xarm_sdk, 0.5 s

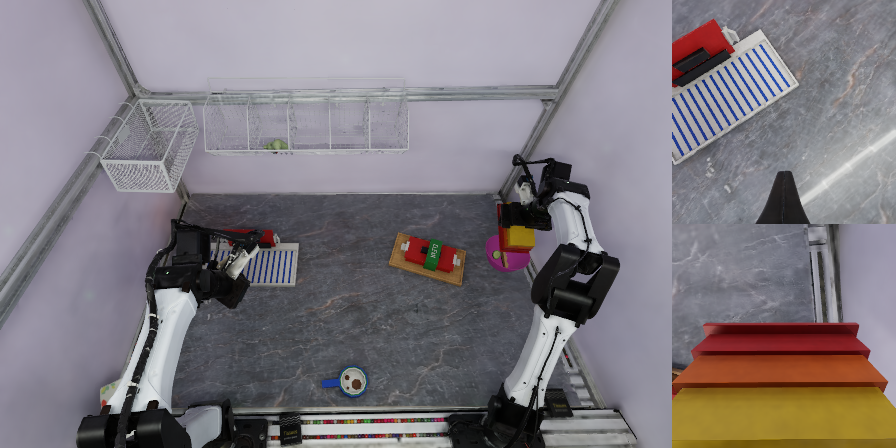R 502 -479 138, 41 -4 -91, -10 -100 1, 78. L 286 264 186, 46 -32 -83, -58 -82 -1, 0. Camera -118 63 894, 64 -2 -77, -2 -100 1
right.set_servo_cartesian([502.2, -479.1, 137.6, 179.7, -24.6, -5.3])
right.set_gripper_position(694)
left.set_servo_cartesian([285.9, 264.1, 186.1, -179.5, -34.4, -35.6])
left.set_gripper_position(0)

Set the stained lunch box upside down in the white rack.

right.set_servo_cartesian([497.2, -475.1, 148.4, 179.6, -23.6, -4.6])
right.set_gripper_position(601)
left.set_servo_cartesian([286.6, 264.2, 187.4, -179.3, -34.5, -35.7])
